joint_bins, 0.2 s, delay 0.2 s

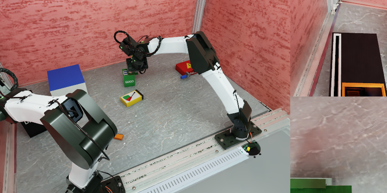R joints 33 135 116 -40 26 37, 523 -59 90, 63 -13 -77, -20 -98 0, 18. L joints 37 69 52 -16 22 14, 333 479 224, 84 17 -52, 20 -98 0, 40. Camera -322 261 701, 68 -30 -67, -41 -91 -1

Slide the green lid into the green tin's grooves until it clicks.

128 128 131 119 127 128 136 128 128 128 128 128 128 110
